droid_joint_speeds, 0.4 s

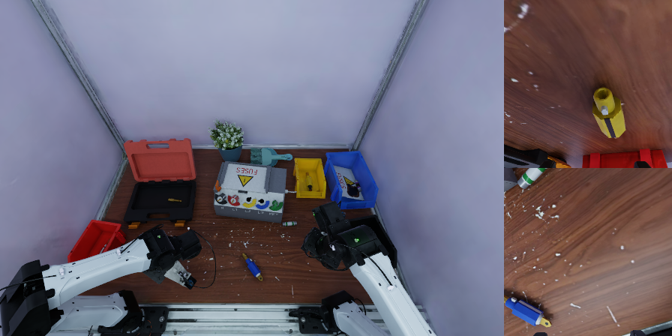R joints 20 50 55 -75 1 53, 156 -247 169, 31 11 -94, -51 -82 -26, 49. L joints -52 72 44 -71 -24 66, 142 233 83, 24 36 -90, -87 50 -3, 46. Camera -117 -69 877, 64 1 -77, 0 -100 -1

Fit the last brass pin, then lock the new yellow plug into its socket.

[0.00, 0.00, 0.00, 0.00, 0.00, 0.00, 0.45, 0.00, -0.01, 0.00, 0.00, 0.00, 0.01, 0.49]
